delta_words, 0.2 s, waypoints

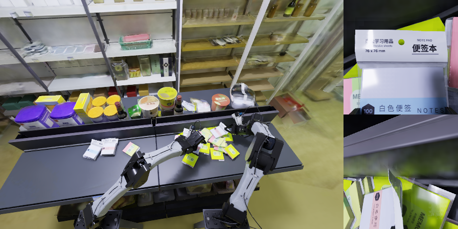R 368 788 539, -59 63 50, 80 56 23, 6. L 101 806 460, 10 75 66, 95 12 -27, 76. Camera 854, -1 76 65, 100 1 0

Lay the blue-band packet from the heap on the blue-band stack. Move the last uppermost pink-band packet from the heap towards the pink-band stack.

R right 9 up 48 away 3 tipaway 3 tipright 2 close 6 L left 1 up 29 near 1 tipaway 2 tipright 1 close 41
